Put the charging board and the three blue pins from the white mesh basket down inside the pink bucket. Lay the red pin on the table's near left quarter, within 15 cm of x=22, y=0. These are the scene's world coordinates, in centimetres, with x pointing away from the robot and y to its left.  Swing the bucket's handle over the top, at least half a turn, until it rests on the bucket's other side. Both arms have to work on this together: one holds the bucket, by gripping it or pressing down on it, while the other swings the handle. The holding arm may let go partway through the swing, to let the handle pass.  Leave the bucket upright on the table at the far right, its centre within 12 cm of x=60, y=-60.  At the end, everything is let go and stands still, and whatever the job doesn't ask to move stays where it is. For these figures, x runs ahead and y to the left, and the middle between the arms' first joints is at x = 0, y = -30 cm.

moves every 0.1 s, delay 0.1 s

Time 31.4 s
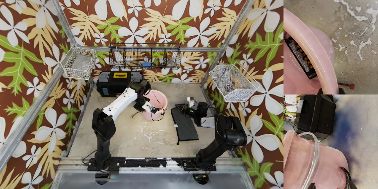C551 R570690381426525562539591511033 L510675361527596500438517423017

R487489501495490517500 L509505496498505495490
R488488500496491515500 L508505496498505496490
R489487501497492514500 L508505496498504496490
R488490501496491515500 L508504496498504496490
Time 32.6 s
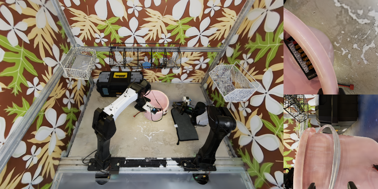C551 R563687383412504548505600501033 L511677362530595498436519426017

R498500500 L501500497
R498501500 L501500497
L501500497
hold
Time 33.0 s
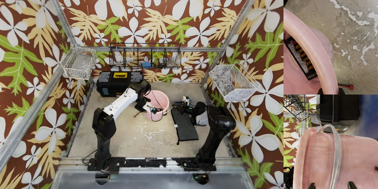C551 R563686383412503547504600501033 L512677361531595497436519426017

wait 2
R498501502
R495502504
R490504508
R488505510
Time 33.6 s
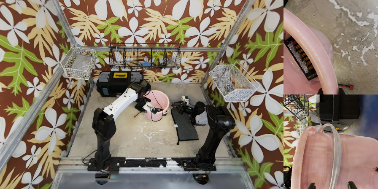C551 R562687383411503545504600502033 L512677361531595497436519426017

R491503510
R493502509500503500500
R494500510500504500500
R495501509500504500500
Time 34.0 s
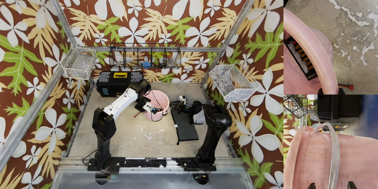C551 R557688385410503543504600502033 L512677361532595497436519426017

R495501508500503500500
R496501508500503500500
R495501509500503500500
R496500507500503500500
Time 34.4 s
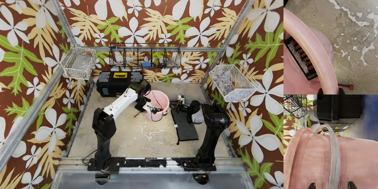C551 R555688386410503544504600502033 L512677361532595497436519426017

R497500507500503500500
R498500506499504500500
R500501506499503500500
R501501505499503499500
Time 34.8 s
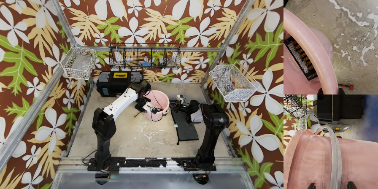C551 R553688387410503544504600502033 L512677361532595497436519425017

R502501505499503499500
R502502504499503499500
R502501504499503499477
R502501503500502500477
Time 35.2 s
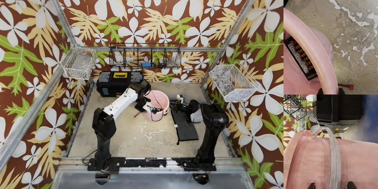C551 R553688388411503545504600501027 L512677361532595497436519425017

R501500502501501500488
R501498501502501500495
R501498501502501500495
R501498501502501500495
R501498501502501500504
R501498501
R501498501
R501498501
R501498501
hold
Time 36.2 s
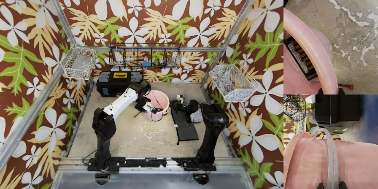C551 R553688388411504546504600500015 L512677361532595497436519425017

hold
hold
hold
hold
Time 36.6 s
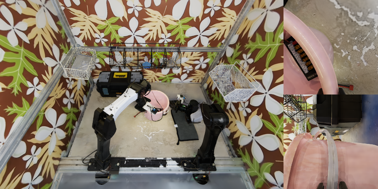C551 R553688388411503546504600501015 L512677361531595497436519425017

R501495500
R503490501
R505481502
R506471503
R507462504501499498500
R506457504502498497500
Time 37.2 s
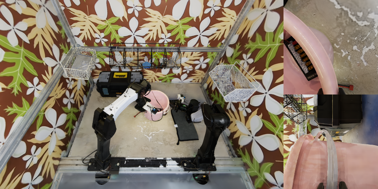C551 R554686389412504548504600500014 L512677361531595497436519425017

R503459501505497493500
R500465497505497490500
R498471494506497486500
R496474493507497482500
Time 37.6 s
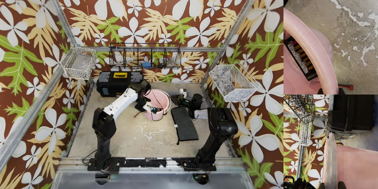C551 R556673391413505548512599510012 L512677361531595497437519424017

R494476492509498479500
R493479492509499477500
R493480491510501476500
R492480490511501476500
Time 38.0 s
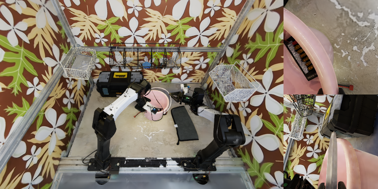C551 R554664390414516548530592524012 L512677361531595497437519424017

R492482488511501475500
R491483487511501475500
R490484486512501475500
R489485485512502475500
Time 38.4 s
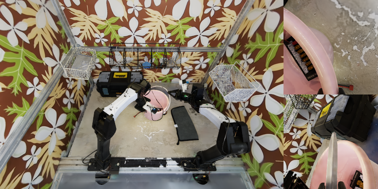C551 R550657388419527552550578537012 L512677361531595497437519424017

R488487484512502474500
R487488483512502474500
R487491482512502474500
R487492482512502474500
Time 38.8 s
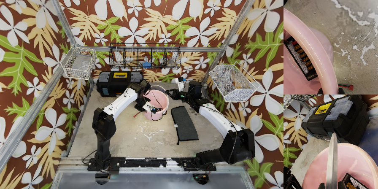C551 R544651384427537558567556549012 L512677361531595497437519424017

R487495482512502474500
R487497482512502474500
R487499482511502475500
R488501482511502476500
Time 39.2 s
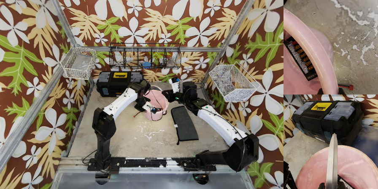C551 R537647380437543565578530556012 L511677361531595497437519425017

R492503485508502479500 L501500500500500500529
R496505488506502482500 L501500500500500500529
R499506490503502485500 L499490499503499497524
R501506490502502488500 L495479501507496494500
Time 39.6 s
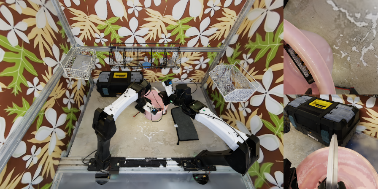C551 R532646376445544571581507558012 L513677360532595496434519428043

R502506490501502489500 L488471496511495491500
R502506490501503489500 L483464491514495489500
R502507490501503489500 L478466485515495487500
R502507490501503489500 L475473485515494487500
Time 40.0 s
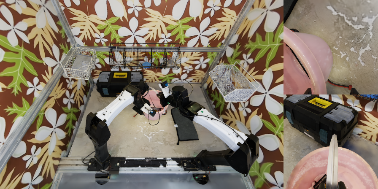C551 R529646375449545574581496558012 L510670355538592502434529430044

R502507491501502489500 L470482488513492488500
R502507491501502489500 L469485493513491489500
R501507491501502490500 L467486503512487491500
R501507491502502490500 L466487508510485492500
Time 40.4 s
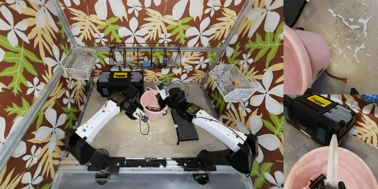C551 R527646373454545576581486557012 L500664347548587513440544433044

R500508491502502489500 L462488517508481494500
R499508491503502489500 L459491521506479496500
R497509490504502487500 L457492523505477497500
R495510489506502486500 L456493523504476498500
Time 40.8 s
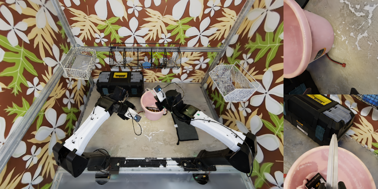C551 R525647371458545579579476556012 L489660349550583526452552429044

R493512488508502483500 L455493522503476498500
R491514487510502481500 L454492522503475498500
R489516487512502479500 L452493521503474498500
R489518487513502477500 L452493520503474498500
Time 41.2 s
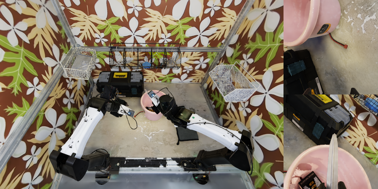C551 R521649368465542584574457552012 L477658355545581538466555424044

R490520487514502477500 L451493520503474498500
R491521488514502476500 L451493520503473498500
R492522489514502476500 L450492521503473499500
R493523490514503476500 L450490522504473499500
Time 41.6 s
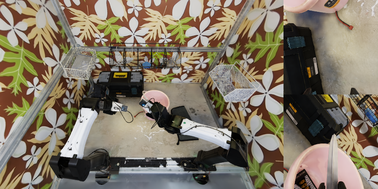C551 R515654364474535590561434544012 L464656360538580547482556419044

R494524490515503476500 L449487523505473499500
R496525491515503475500 L448486524506473499500
R497526493515503475500 L447486525506473499500
R498526494515503475500 L447488525505472499500
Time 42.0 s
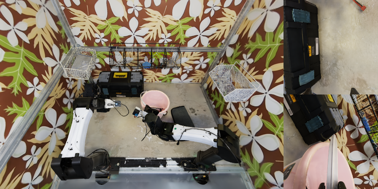C551 R510661360481525595543415531012 L451654364529579555498557418044

R500526495515503476500 L453489523505475499500
R501526496515503476500 L459489520505478499500
R503526497514503478500 L470491515504483500500
R504525498514503480500 L478491512504486500500
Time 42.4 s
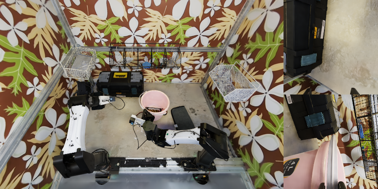C551 R508669358485513598520403516012 L441653369520578559511558420044

R506524499511503484500 L483493509504489500500
R507524500508503488500 L484493508504489500500
R508525501504502493500 L485494508504490500500
R509528501502502497500 L485494508503490500500
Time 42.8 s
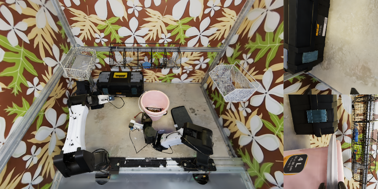C551 R507676358487504599504400504012 L440652370519577561513559420044

R510529502 L487495506503491500500
R511530503 L491496504502493500500
R509523503 L495497503501496500500
R508517504497501501500 L498498501
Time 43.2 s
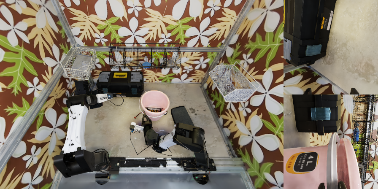C551 R508682357488501599500400501012 L436651371514576564519561423044

R506514504497501501522
R506513504497500501522
R504513503497500500514
R502511501497499500500
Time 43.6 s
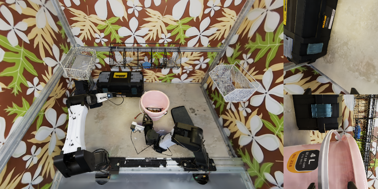C551 R510683358489501599502400501033 L436651372513576564520561424044

R499509500497499499500
R499508500498499498500
R500506492498499497500 L501502499
R501504485 L501502499
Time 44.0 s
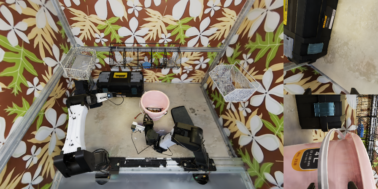C551 R511685358490502599503400503033 L436651372513576564520561424044

R501501483 L501502499
R500495483 L501502499
R500490484 L501502499
R502488486 L501502499
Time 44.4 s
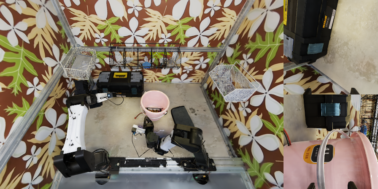C551 R511688355489505599499400505033 L436651372513576564520561424044

R502486487501501503500 L501502499
R502484489502501503500
R502485489501501503500
R502485489501501503500
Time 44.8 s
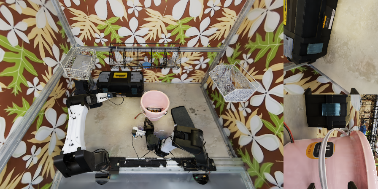C551 R511688351489505599499400505033 L436651371513576564520561424044

R501484490502501503500
R501486493502501503500
R501488496
R501488497
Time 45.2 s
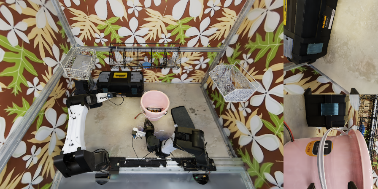C551 R512687349489504599500400504033 L436651371513576564520561424044

R501488497
R500488497
R500489497
R500491498
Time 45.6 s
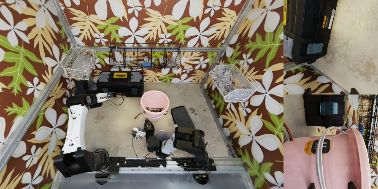C551 R512686349489504599500400504033 L436651371513576564520561424044

R500494499
hold
hold
hold
